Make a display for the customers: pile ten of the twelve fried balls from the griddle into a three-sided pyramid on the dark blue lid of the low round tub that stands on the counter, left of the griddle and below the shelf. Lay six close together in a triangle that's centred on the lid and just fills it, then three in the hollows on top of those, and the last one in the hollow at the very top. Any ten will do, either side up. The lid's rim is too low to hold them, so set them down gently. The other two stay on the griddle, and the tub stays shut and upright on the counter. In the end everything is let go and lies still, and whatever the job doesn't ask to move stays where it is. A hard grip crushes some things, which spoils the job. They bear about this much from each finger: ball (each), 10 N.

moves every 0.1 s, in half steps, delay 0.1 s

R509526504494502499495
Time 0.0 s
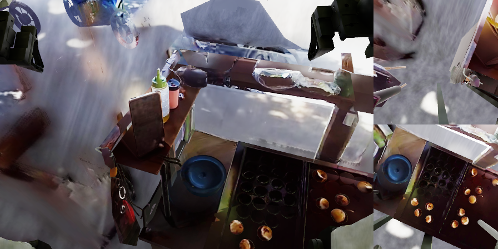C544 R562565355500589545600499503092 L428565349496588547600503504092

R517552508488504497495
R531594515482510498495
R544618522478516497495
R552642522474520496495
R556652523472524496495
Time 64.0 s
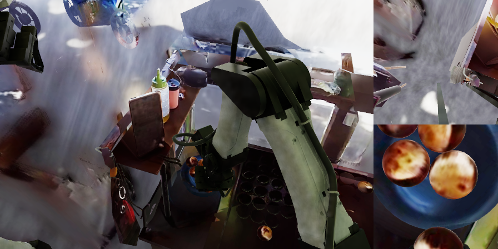C544 R512685371492595530600506507036 L428565349496588547600503504092

R473508527
R473510529
R484514527
R493516523
R500516516
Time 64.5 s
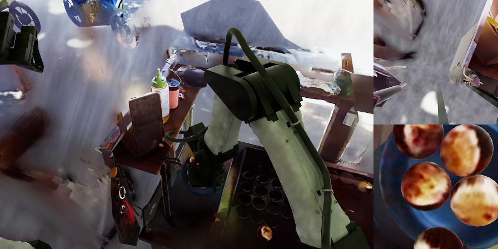C544 R507687376492595530599506509036 L428565349496588547600503504092

R503514513
R506512512
R506510512
R506506508
R507502506
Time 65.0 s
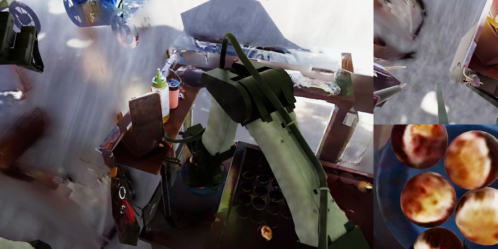C544 R506690377492595530599506509036 L428565349496588547600503504092

R507500506
R507500506
R505500505
R505500503
R505500503
R505500503
R504502501
R502500500
hold
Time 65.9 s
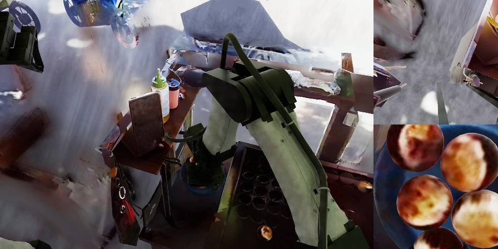C544 R507690378492595530599506508036 L428565349496588547600503504092

hold
hold
R500500500500502500521
R500500500500502500521
R500500500500500500510
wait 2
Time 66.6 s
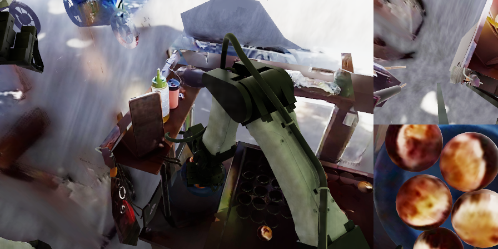C544 R507690378492595530600506507056 L428565349496588547600503504092

hold
R488474506506498501500
R475448509509498504500
R480442498509498504500
R488436489509500504500
R513450470506498501500
R536468457
R578480444499494496500
R609484436494488492500
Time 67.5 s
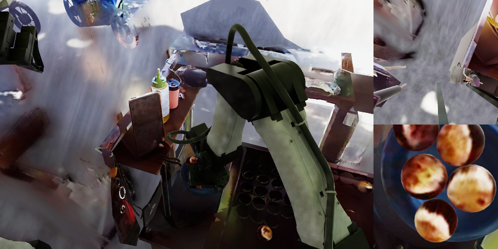C544 R510685371491595530599507507056 L428565349496588547600503504092

R644494462482468480500
R656504490474448472500
R659506505479442477500
R654506518489444485500
R654510498492450490500
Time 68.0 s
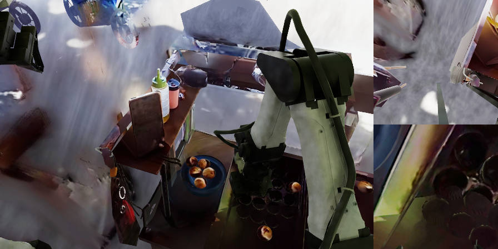C544 R543686365502599513598496518056 L428565349496588547600503504092

R654514479493456496500
R655506477498454502500
R653500483503452505500
R651490495511442507500
R647486502519436508500
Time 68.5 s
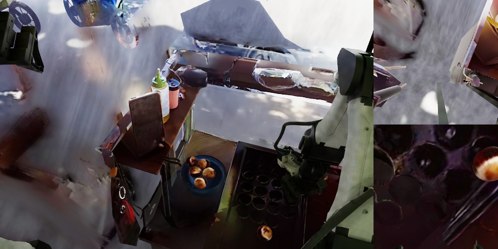C544 R579688362501599510594496533056 L428565349496588547600503504092

R623494507520434511500
R603506509520436511500
R557524511516448510500
R524538513515458507500
R496528509509470506500
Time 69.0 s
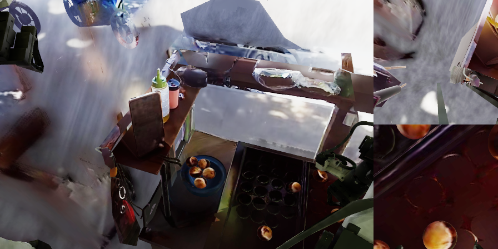C544 R607689363493598518583496556056 L428565349496588547600503504092

R487514505505480505500
R490500508505488503500
R492498508505492503500
R490498506503494503500
R491498504503496505500
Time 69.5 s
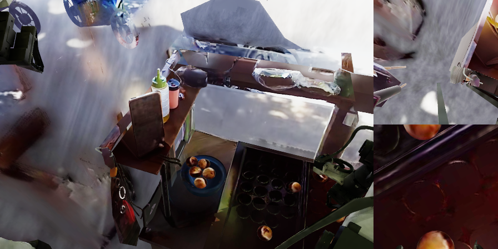C544 R606692363489598519577496564056 L428565349496588547600503504092

R493500503
R495500503
R496500501
hold
hold
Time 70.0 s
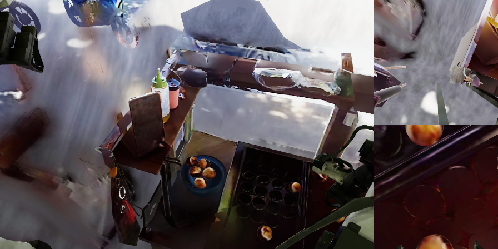C544 R605692364487597521576496565056 L428565349496588547600503504092

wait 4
R495500505500516500500
R488500510502534500500
R477502513503564503500
R460502516505584507500
R453498518504602509500
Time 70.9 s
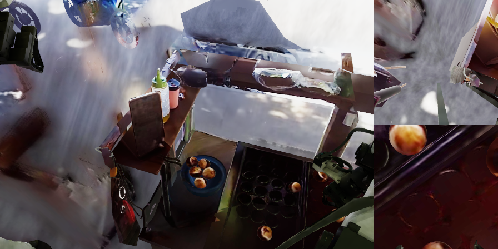C544 R604693366492596526586494551056 L428565349496588547600503504092

R458492523506616510500
R466486525507624506500
R472484526507628504500
R478482526510632500500
R484480527512634494500
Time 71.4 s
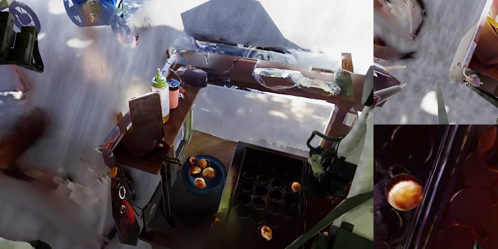C544 R592695371507595530599496489056 L428565349496588547600503504092

R487482524512636490500
R490482525513636487500
R496482528514634483500
R499484533517634479500
R497486530518632475500
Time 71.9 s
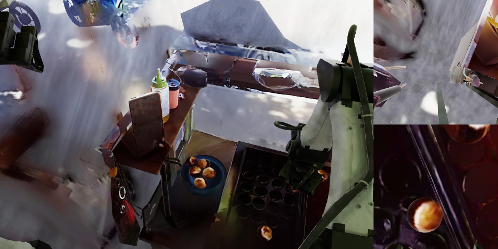C544 R583695376529595515566491426056 L428565349496588547600503504092

R495486530519630471500
R499484533521614470500
R501484533523600470500
R506488526522578474500
R507490522519560478500
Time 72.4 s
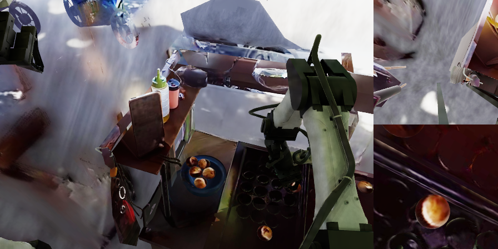C544 R578694381541590488504485401056 L428565349496588547600503504092

R509492514515538481500
R510492510512522484500
R509492506507510485500
R510492502505504487500
R510492502503502488500
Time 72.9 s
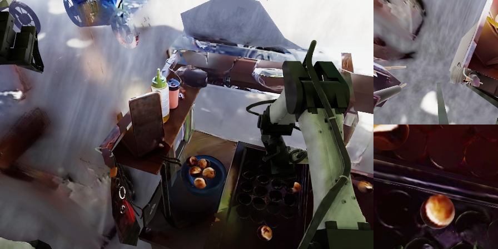C544 R578694383542589485484491402056 L428565349496588547600503504092

R510492502503502488500
R508492502502500490500
R506494501502500492500
R504496501
hold
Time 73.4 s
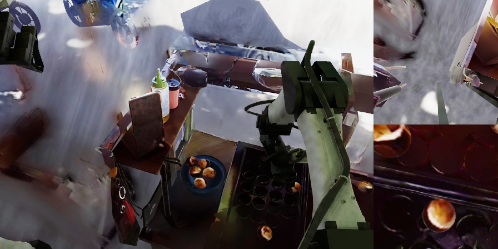C544 R579693383547587485482493402056 L428565349496588547600503504092

hold
hold
hold
R509516496
R520530492498502502500
R525544489
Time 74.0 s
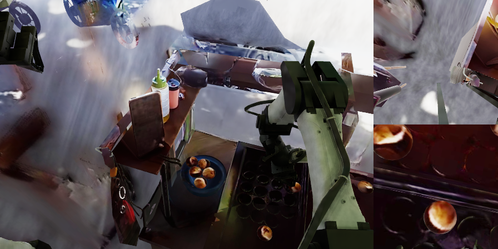C544 R579694384547587486482494402056 L428565349496588547600503504092

R526552492
R526542502
R523532509502498500500
R516522512
R514518509
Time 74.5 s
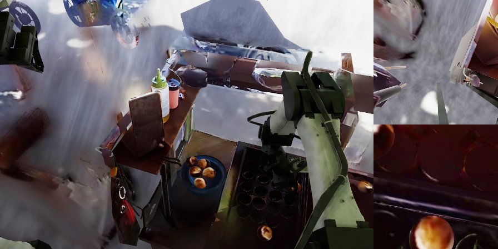C544 R582702381547587484482492402056 L428565349496588547600503504092

R514510509
R514506509
R512502511
R512502509
R512502509
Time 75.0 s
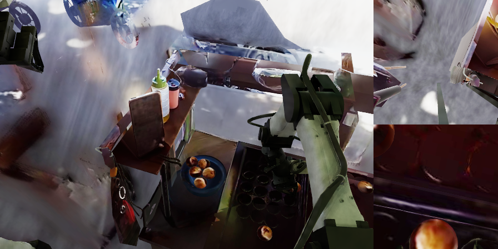C544 R582704381547587484483492402056 L428565349496588547600503504092

R511502507
R505500503
hold
hold
hold
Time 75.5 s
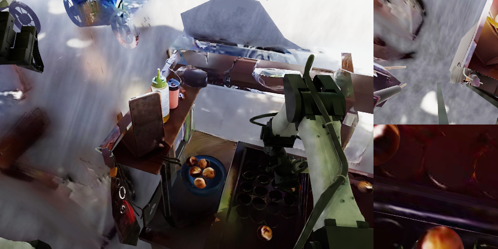C544 R584704382547587485483492402056 L428565349496588547600503504092

R500500500500500500495
R500500500500500500495
R500500500500500500495
R500500500500500500495
R500500500500500500495
R500500500500500500495
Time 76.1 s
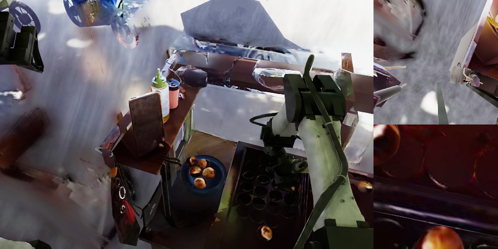C544 R584704382547587485483492402048 L428565349496588547600503504092

R500500500500500500495
R500500500500500500495
R500500500500500500495
R500500500500500500495
R500500500500500500495
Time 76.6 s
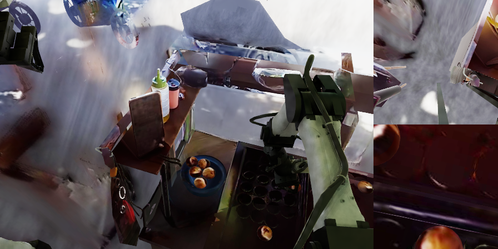C544 R584704382547587485483492402038 L428565349496588547600503504092

R500500500500500500495
R500500500500500500495
hold
hold
hold
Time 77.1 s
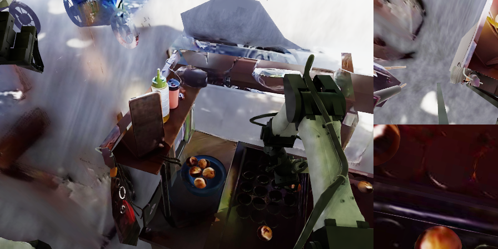C544 R584704382547587485483492402031 L428565349496588547600503504092

hold
R495466513506498501500
R492430529510498500500
R476402523508498502500
R465380527508496502500
R432398520502464517500
R400430506495432532500
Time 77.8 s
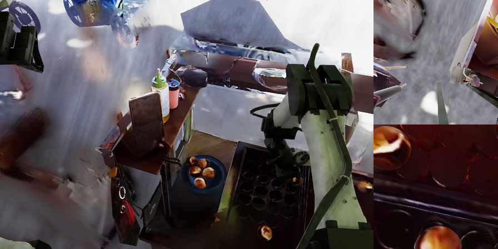C544 R582694383547587487485493401031 L428565349496588547600503504092

R388468489482404543500
R389490483471390547500
R399492492470380542500
R405488503475374537500
R413478515480368533500
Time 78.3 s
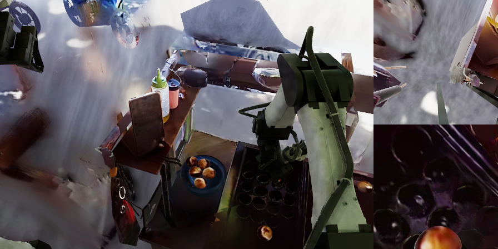C544 R566692380530595496542483411031 L428565349496588547600503504092

R421472523486364528500
R432470528490362525500
R438470529495360523500
R442468528498358520500
R446466531500358520500
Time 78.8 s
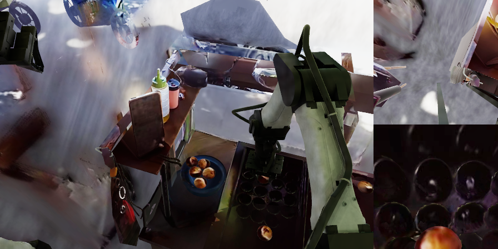C544 R557693382515599502595486471031 L428565349496588547600503504092

R446462529504358519500
R447458533508358518500
R446454533514358520500
R444450532518356520500
R441444528523358524500
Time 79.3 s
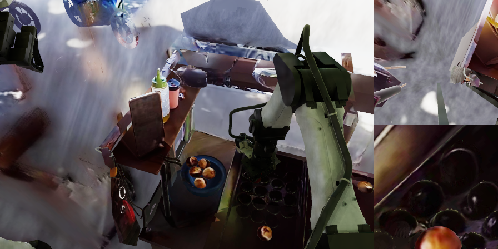C544 R551693383502600505585496553031 L428565349496588547600503504092

R437442523526358528500
R428442521526360532500
R423446516523362536500
R416450528521384535500
R410458545519404533500
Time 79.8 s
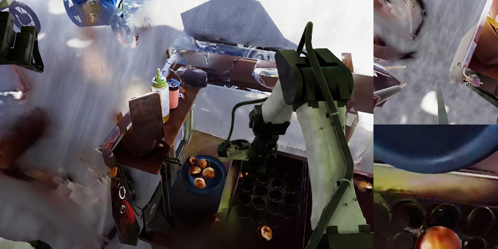C544 R543689385482598505518499598031 L428565349496588547600503504092

R417472541514434528500
R419492525505456522500
R440498501498476516500
R458496495497488514500
R471492492497494514500
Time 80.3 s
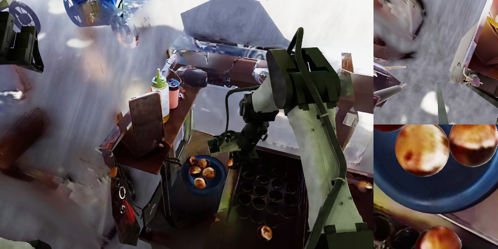C544 R533686393472596504485491598031 L428565349496588547600503504092

R473492492497496512500
R473492492497496512500
R475492490497496512500
R477494491498496510500
R483494492496498507500
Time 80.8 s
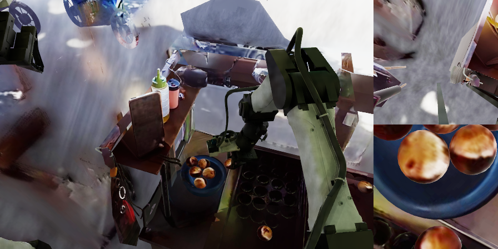C544 R532685393469595504483491598031 L428565349496588547600503504092

R491496494
R496498499
hold
hold
hold
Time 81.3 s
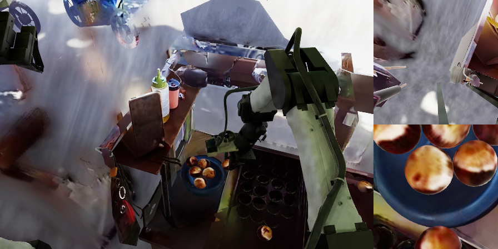C544 R530685392466594502483492598031 L428565349496588547600503504092

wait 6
R490502508
R479504514
R465510517
R461516512
R468522505498502498500
R476524499
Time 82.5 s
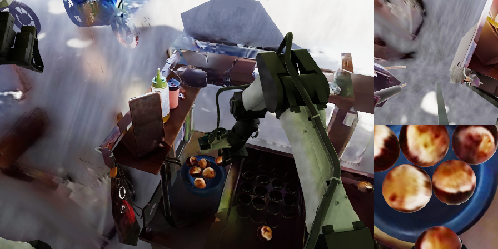C544 R524686396466594503481490598031 L428565349496588547600503504092

R486522497
R492520500
R495516505
R497514505
R499512504
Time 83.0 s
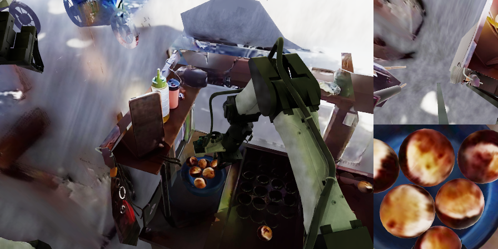C544 R521689395466594501481492598031 L428565349496588547600503504092

R499510504
R501508504
R501506504
R501506504
R501506504
R502506502
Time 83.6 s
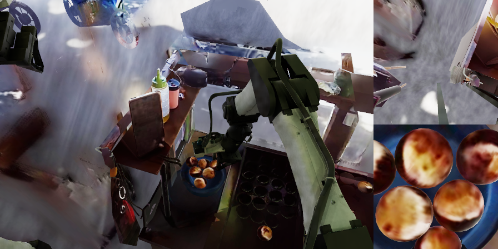C544 R521689395467594502482492598031 L428565349496588547600503504092

R500504500
hold
hold
hold
hold
R500500500502500502523
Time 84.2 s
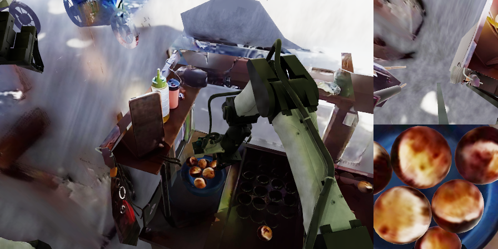C544 R521690395467594502482492598031 L428565349496588547600503504092

R500500500502500502523
R501502496500500502511
R502502492
R502502492
R502502492
R514474509504502501500
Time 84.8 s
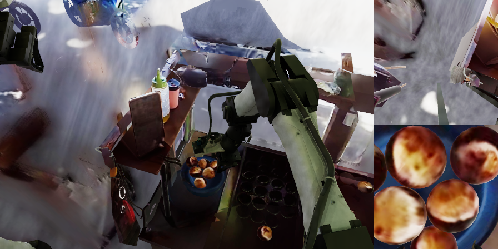C544 R520690396467594503482490598054 L428565349496588547600503504092

R526442530510504502500
R531434534512502503500
R539424535512502503500
R549434511510500502500
R557450482508498502500
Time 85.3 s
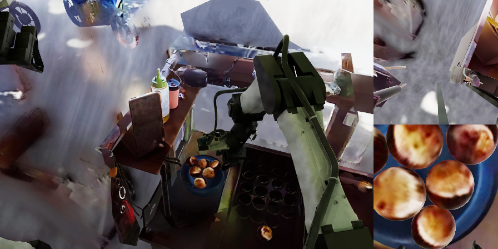C544 R525687396467594505485490598054 L428565349496588547600503504092

R571468458504516499500
R580476452503538495500
R568480470500574490500
R553486491495604485500
R543490508492626482500
